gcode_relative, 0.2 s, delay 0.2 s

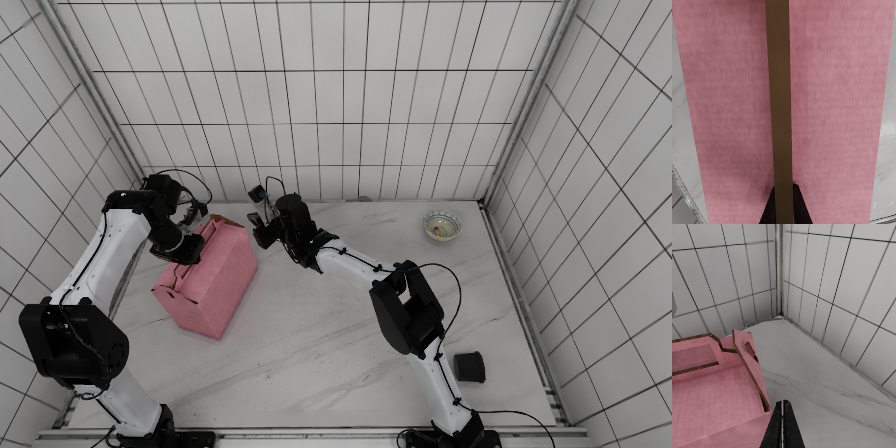R 472 156 231, 57 78 -26, 81 -59 0, 0. L 360 281 209, 22 -6 -97, -28 -96 0, 6. Camera -130 -64 898, 66 1 -75, 0 -100 -1

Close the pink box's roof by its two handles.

T1 G91 G1 X-26.5 Y7.9 Z1.5 A0.0 B-0.1 C1.6 S0.0
T2 G91 G1 X0.0 Y0.0 Z0.0 A0.0 B0.0 C0.0 S1.4
